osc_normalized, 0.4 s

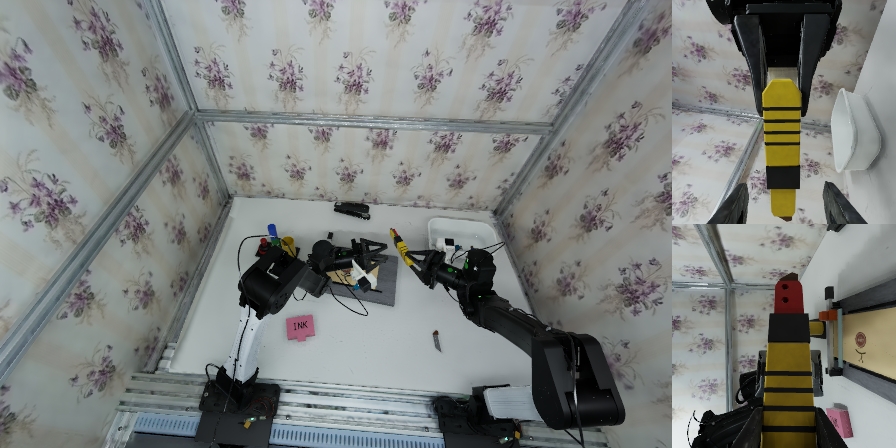R 349 -128 202, 53 83 -17, -5 -17 -98, 30. L 375 -55 183, 18 -97 15, -7 -17 -98, 50. Camera -127 58 889, 65 4 -76, 7 -100 1

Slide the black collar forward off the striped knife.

[-0.001, 0.000, -0.002, 0.000, 0.000, 0.000, 0.50, -0.002, -0.003, -0.003, 0.000, 0.000, 0.000, -0.06]
